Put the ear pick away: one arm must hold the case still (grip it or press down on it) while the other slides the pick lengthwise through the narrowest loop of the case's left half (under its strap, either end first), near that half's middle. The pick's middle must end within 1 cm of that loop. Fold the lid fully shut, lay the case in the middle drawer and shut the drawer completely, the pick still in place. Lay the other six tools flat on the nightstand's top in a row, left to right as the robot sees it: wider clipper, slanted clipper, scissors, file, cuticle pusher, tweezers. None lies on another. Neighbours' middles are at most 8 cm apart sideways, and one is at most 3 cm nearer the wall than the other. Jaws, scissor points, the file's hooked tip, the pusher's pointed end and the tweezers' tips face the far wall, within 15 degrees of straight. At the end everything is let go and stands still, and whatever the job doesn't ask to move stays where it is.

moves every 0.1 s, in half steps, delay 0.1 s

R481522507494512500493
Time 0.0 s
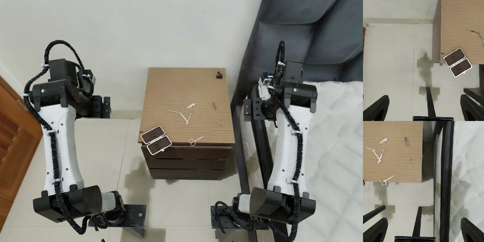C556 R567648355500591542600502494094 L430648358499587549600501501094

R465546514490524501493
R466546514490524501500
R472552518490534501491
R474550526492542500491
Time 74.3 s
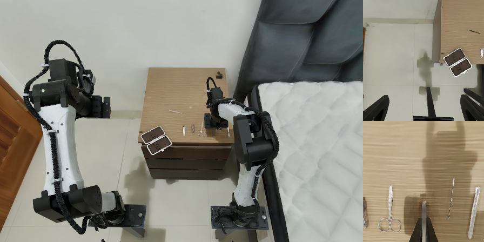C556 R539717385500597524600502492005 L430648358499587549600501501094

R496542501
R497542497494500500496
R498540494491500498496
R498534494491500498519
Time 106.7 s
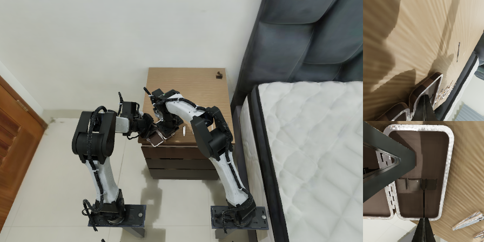C556 R489718376501600498582501557001 L477721389564566540547426548000

R493504510 L498506494
R494502508 L499506496
R495502505 L498506494
R495502505 L498506494
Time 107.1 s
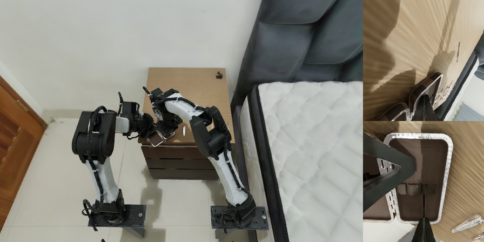C556 R488718377501600498582501557001 L477721389564566540547426548000

R495502505 L499506496
R497502505 L499506496
R498502507 L499506496
R497502505 L499506496
R495502505 L499506496
R497502505 L499506496
R497502505 L498506494
R497502505 L499506496
R497502503 L499506496
L499506496
R499502502501500502514 L499506496
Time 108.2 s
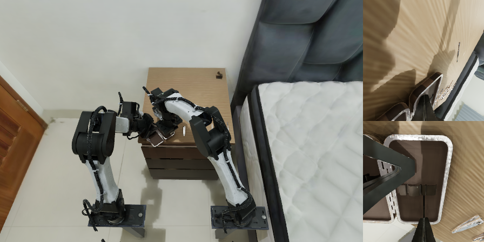C556 R488718377501600498582501557001 L477721389564566540547426548000

R501502502501500502508 L499506496
L499506496
R499494498 L499506496
R501494496 L499506496
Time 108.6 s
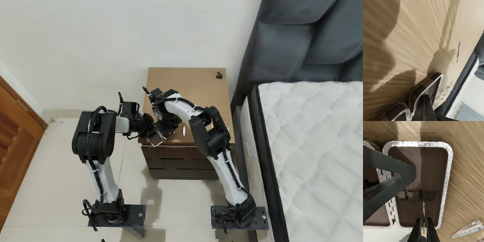C556 R488719378500600499582501557008 L477721389564566540547426548000

R503494495 L499506496
R503494495 L499506496
R501492496510500507500 L499506496
R499490498521500515500 L498506494
R498486501521500515500 L498506494
R497486505513500511500 L499506496
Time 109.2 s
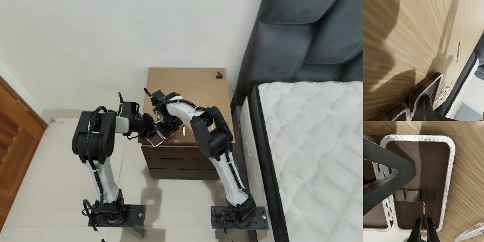C556 R488720377497600503582501557008 L477721389564566540547426548000

R497490505508500506500 L499506496
R499492502505500505500 L499506496
R498492501 L498506494
R499492502 L499506496
